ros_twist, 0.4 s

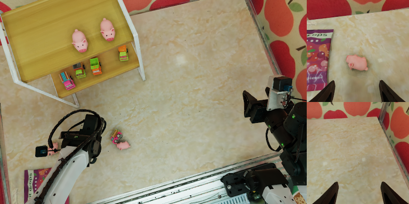R 280 -346 182, 81 -13 -57, -15 -99 1, 70. L 292 321 48, 19 76 -63, 97 -23 1, 70. Camera 235 -2 769, 18 -5 -98, -27 -96 0

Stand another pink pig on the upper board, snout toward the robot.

right_twist: {linear: {x: 0.000, y: 0.000, z: 0.000}, angular: {x: 0.00, y: 0.00, z: 0.00}}
right_gripper: {position: 0.070}
left_twist: {linear: {x: 0.001, y: 0.001, z: 0.000}, angular: {x: 0.01, y: 0.00, z: 0.00}}
left_gripper: {position: 0.071}
